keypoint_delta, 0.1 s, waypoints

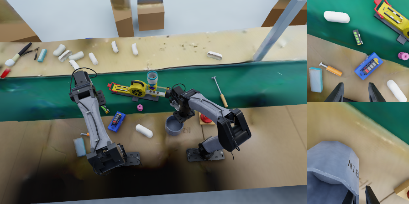R 148 919 390, 1 100 -1, 83 0 55, 17. L -293 752 411, -14 93 34, 92 0 39, 36. Camera 982, -2 88 48, 100 2 0

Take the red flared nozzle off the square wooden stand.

R504500500493500499506499508 L501500499503500503494499500
